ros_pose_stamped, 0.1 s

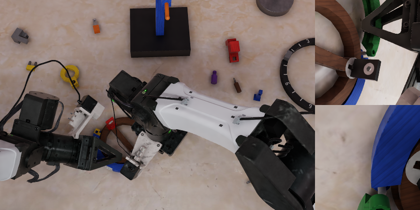R 248 -11 24, 2 -6 -100, 59 81 -4, 17. L 203 95 59, 0 -86 -51, -28 -49 82, 30. Camera -6 -1 845, 39 0 -92, 0 -100 0
right_pose: {position: {x: 0.2479, y: -0.0107, z: 0.0235}, orientation: {x: 0.307, y: 0.951, z: -0.027, w: 0.017}}
right_gripper: {position: 0.0169}
left_pose: {position: {x: 0.2032, y: 0.0951, z: 0.0591}, orientation: {x: 0.860, y: -0.124, z: 0.073, w: 0.490}}
left_gripper: {position: 0.0305}

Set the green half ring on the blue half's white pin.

right_pose: {position: {x: 0.2478, y: -0.0085, z: 0.0215}, orientation: {x: 0.306, y: 0.952, z: -0.024, w: 0.017}}
right_gripper: {position: 0.0018}
left_pose: {position: {x: 0.2033, y: 0.0952, z: 0.0589}, orientation: {x: 0.860, y: -0.123, z: 0.073, w: 0.490}}
left_gripper: {position: 0.0303}
